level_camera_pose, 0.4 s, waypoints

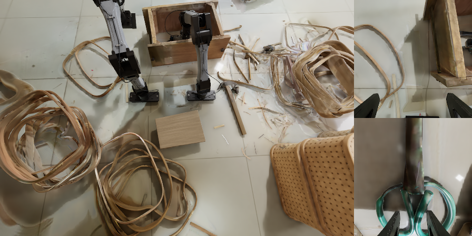R 78 881 829, 0 100 -3, -6 3 100, 37. L -264 578 678, -3 88 47, 100 1 5, 92. Camera 898, 2 96 28, 100 -2 0
R519720457500600497494503600037 L434645420497588547600501505092

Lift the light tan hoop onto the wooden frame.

R521682458498600509494491599037
